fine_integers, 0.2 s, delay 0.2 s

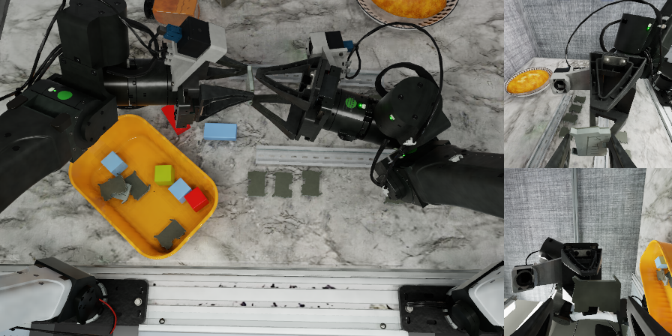R 273 11 221, 25 96 13, -1 13 -99, 68. L 279 39 228, 14 -95 -28, -99 -14 -2, 35. Camera 7 -6 712, 30 6 -95, 2 -100 -5
27292,1098,22105,-14310,2144,-1692,6782,27895,3853,22803,15287,-13455,11711,3504

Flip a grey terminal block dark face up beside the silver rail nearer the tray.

27744,1848,21764,-14446,2123,-1730,3746,27995,3955,22820,15261,-13489,11699,2324
